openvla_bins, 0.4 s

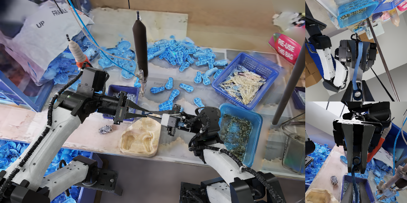R -4 43 662, -97 -22 8, 22 -98 -2, 10. L -27 37 631, 95 23 21, 22 -97 8, 13. Camera 851, -2 -49 -87

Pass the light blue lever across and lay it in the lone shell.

128 128 128 127 128 128 80 128 128 128 128 128 128 8
